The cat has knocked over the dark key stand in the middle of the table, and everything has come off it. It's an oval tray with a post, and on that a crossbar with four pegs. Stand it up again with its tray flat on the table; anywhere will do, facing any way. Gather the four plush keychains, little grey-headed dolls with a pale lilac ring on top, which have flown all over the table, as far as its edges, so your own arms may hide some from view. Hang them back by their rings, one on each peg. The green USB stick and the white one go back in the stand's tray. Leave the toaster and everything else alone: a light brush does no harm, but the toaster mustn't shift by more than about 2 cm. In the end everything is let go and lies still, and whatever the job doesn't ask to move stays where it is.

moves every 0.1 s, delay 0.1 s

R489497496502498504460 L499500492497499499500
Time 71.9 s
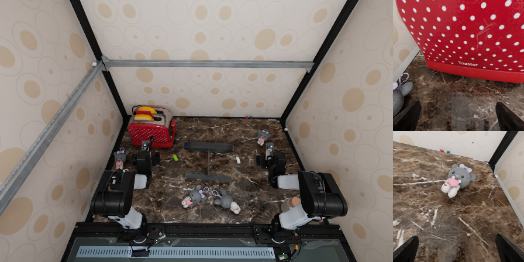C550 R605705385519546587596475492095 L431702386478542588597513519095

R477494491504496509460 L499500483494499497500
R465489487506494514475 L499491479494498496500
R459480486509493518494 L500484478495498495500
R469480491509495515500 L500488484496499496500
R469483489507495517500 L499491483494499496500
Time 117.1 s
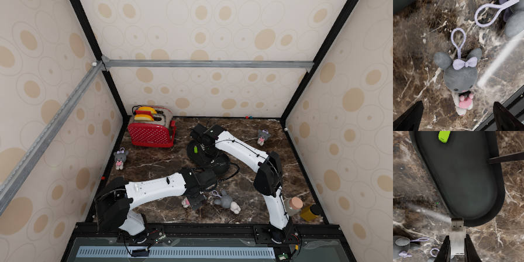C550 R519691368508598520586483548017 L499701325505598521548516414088

R478542532503498496490 L500498500
R483543534503499496490 L500498499
R487541533503500496490
R492542532502500496490 L500498499
R498543532502501497490
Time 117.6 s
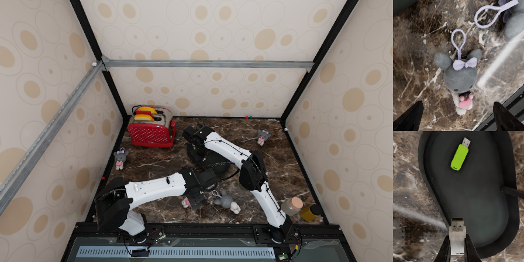C550 R510702378508597524585481550017 L499701325505598521548516414088

R508546526500501496490
R513547519498500495490
R513543512498500495490
R512544508497499495490
R510544507497499496490
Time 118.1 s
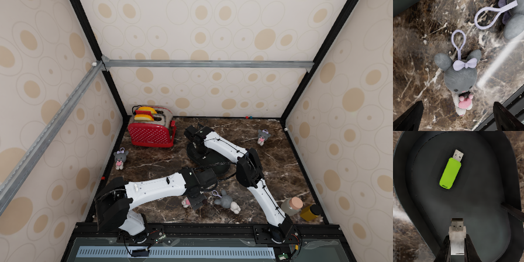C550 R511710385508597524585481549017 L499700325505597522549516414088

R509542508497500497490
R508538507497500497490
R506534504497500497490
R505532501497500497490
R503528499497500497490
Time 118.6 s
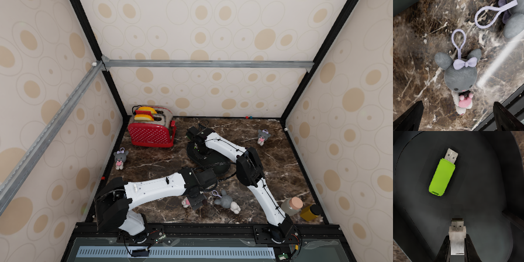C550 R513714388508597525585480549017 L499700325505597522549516414088

R502524498497500497490
R501520498497500498490
R500517498498500498490
R499514499
R499514499
R500514500
R501516499
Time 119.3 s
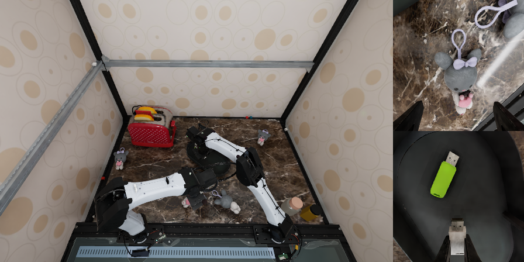C550 R512713388507596526585481549017 L499700325505597522549516414088

R502518499497500498490
R502518499497500498490
R501518499498500498490
R501518498498500497490
R502518498498500497490
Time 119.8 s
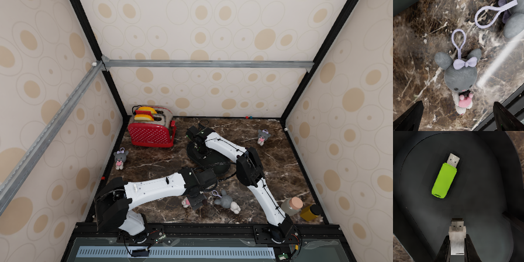C550 R512713388506597525585481549017 L499700325505598521549516414088

R503518498497500497490
R503518498497500497490
R503518498497500497490
R502518498498500497490
R502518499498500497490
R502518498498500497490
R503518498498500497490
R503518498497500497490
R503518498497501497490
R503518498497500497490
R502518498498500497490
R502517499498500497490
R502518498498500497490
R503518498498501497490
R503518498498500497490
R503518499497500497490
R504518499497500497490
R503518498497500497490
R502517498498500497490
R501517498498500497490
R502517498498500497490
R503517499498500497490
R503517499498501497490
R503517498498500497490
R503517498498500497490
R503518498497500497490
R503518498497501497490
R503517498498500497490
R502517498498500497490
R502517498498500497490
R503517498497501497490
R503517499498501497490
R503517499498500497490
R502517499498500497490
R503517499498500497490
R503517498498500497490
R503517499498500497490
R503522498497500497490 L499515502499499501500
R503527498497500497490 L497530503498499502500
R503527498498500497490 L497530502498499503500
R502531498497500497490 L495537502497500504500
R503534498497500497490 L498536505498501503500
R502530499498500497490 L498530504
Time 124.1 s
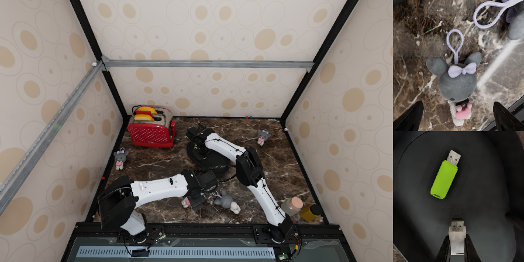C550 R512715388507597525585481550017 L500706326505598521549516414088

R502527498498500497490 L498531503
R502524498498500497490 L498529503
R503523498498500497490 L496527503498500502500
R504523498498501497490 L494527502497500502500
R504523497497500497490 L494524502
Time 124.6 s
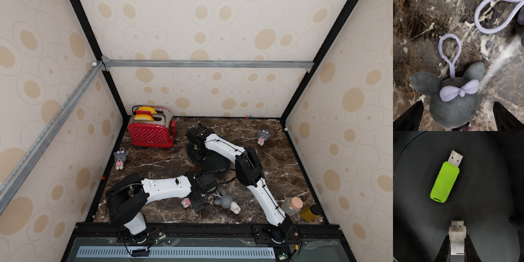C550 R512717388506597525585481549017 L501714327506598520548515414088

R504522497497500497490 L494523501
R503521497498500497490 L493519500498500503500
R503521497498500497490 L492515499498500503500
R503521497498500497490 L492511500499500503500
R504520498498501497490 L493509500499499503500
